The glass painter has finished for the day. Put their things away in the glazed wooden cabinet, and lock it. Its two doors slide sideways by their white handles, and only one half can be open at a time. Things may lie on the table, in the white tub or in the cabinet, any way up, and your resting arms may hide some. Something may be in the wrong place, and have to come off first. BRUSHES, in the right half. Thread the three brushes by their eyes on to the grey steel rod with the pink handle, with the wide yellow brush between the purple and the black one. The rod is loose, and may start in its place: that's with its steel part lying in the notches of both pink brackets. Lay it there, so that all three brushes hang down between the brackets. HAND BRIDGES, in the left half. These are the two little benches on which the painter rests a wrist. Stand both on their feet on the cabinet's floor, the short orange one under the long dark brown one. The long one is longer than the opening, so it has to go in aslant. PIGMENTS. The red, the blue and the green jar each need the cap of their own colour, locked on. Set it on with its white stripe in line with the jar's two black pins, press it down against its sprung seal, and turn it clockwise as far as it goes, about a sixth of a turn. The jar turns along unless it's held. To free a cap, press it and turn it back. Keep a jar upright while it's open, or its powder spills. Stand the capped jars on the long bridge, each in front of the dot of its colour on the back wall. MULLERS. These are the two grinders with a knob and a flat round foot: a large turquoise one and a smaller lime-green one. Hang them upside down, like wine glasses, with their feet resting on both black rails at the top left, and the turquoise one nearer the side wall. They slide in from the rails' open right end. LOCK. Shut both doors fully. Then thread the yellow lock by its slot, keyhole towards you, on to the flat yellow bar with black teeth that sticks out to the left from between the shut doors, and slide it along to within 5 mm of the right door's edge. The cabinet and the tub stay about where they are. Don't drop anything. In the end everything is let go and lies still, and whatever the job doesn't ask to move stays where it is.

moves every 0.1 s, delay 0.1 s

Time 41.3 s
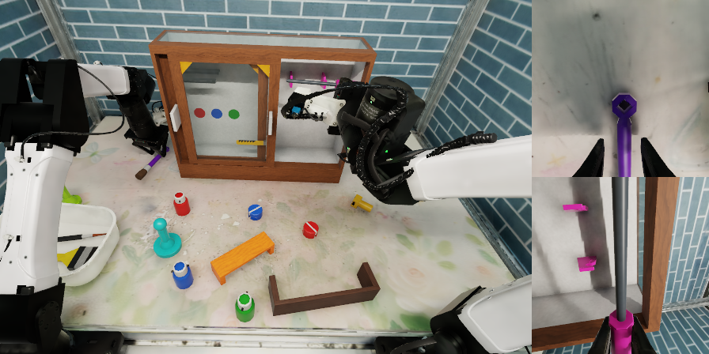C542 R539553382500489599506401489018 L424625412505598520597500474036

R506508487498502499490 L500503499
R505510487497502499490
R505511489497502498490
R506511492497502498490
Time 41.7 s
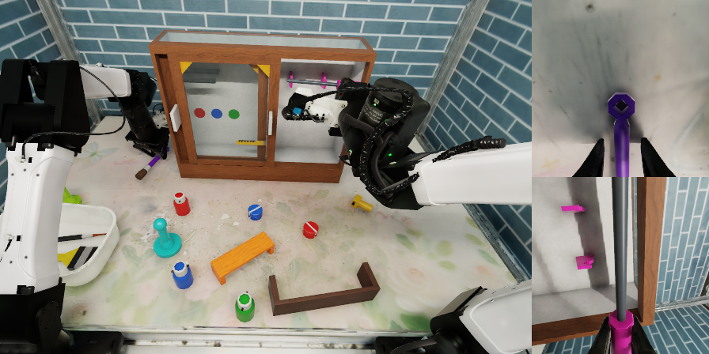C542 R539552380500489599506401489018 L424626411505598519596500474036

R506511494497503498490
R505511494497502498490
R505511495497502498490 L500499500500501500465
R505511495497502498490 L500499500500501500465
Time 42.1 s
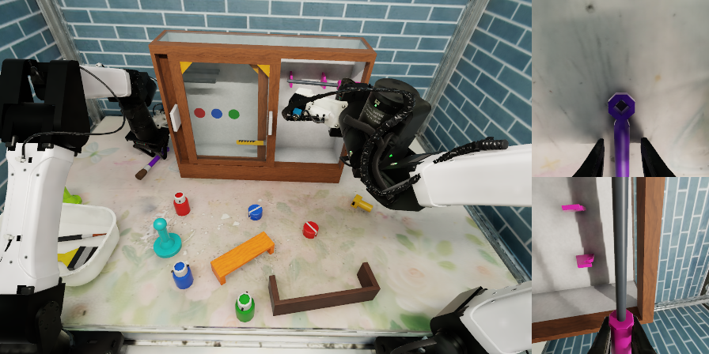C542 R539552379500489599506401489018 L424626411505598519596500474025

R504509496498502498490 L500499500500501500486
R503505497 L500499500500501500489
R501502498 L500499500500500500489
L500499500500500500489
